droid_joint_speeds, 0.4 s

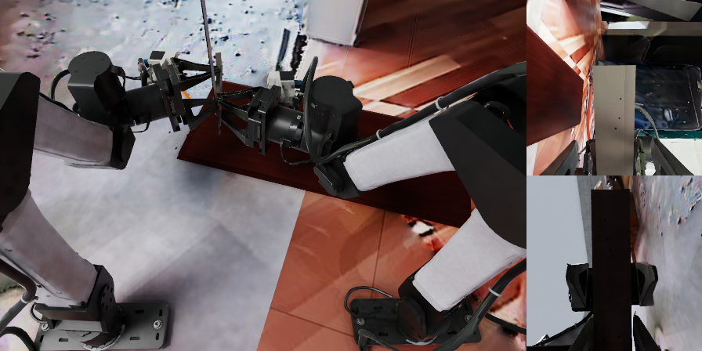R joints 33 94 32 61 -33 91, 304 57 190, 41 91 -2, -3 -1 -100, 33. L joints -4 96 34 62 66 -90, 348 73 190, 35 -94 0, 2 0 100, 65. Camera -106 2 617, 54 -2 -84, -2 -100 1

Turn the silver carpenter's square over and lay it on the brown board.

[0.00, 0.00, 0.00, 0.00, 0.00, 0.00, 1.00, 0.08, -0.01, -0.03, 0.01, 0.11, -0.02, 0.28]
